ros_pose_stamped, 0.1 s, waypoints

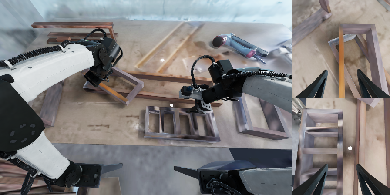R 301 -172 106, 4 53 -85, 100 -3 3, 68. L 418 275 147, 33 51 -79, 84 -54 1, 68. Camera 64 11 570, 50 3 -87, 4 -100 -1
right_pose: {position: {x: 0.3012, y: -0.1719, z: 0.1063}, orientation: {x: -0.685, y: -0.674, z: -0.209, w: 0.183}}
right_gripper: {position: 0.0677}
left_pose: {position: {x: 0.4175, y: 0.2749, z: 0.1470}, orientation: {x: -0.829, y: -0.456, z: -0.285, w: 0.152}}
left_gripper: {position: 0.0683}

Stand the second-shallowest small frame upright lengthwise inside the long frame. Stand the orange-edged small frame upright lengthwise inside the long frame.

right_pose: {position: {x: 0.2931, y: -0.1651, z: 0.0597}, orientation: {x: -0.695, y: -0.681, z: -0.159, w: 0.167}}
right_gripper: {position: 0.0673}
left_pose: {position: {x: 0.4136, y: 0.2743, z: 0.1000}, orientation: {x: -0.845, y: -0.464, z: -0.228, w: 0.135}}
left_gripper: {position: 0.0680}
